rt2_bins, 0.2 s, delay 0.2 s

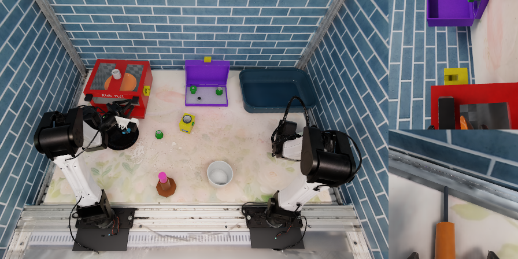R 296 -484 17, 33 -77 -55, -92 -40 1, 52. L 448 260 98, 76 -64 -9, -8 4 -100, 34. Camera -118 -8 833, 51 -1 -86, -1 -100 1

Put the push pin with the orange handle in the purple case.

0 128 128 128 127 128 128 116 125 131 127 127 129 128 161
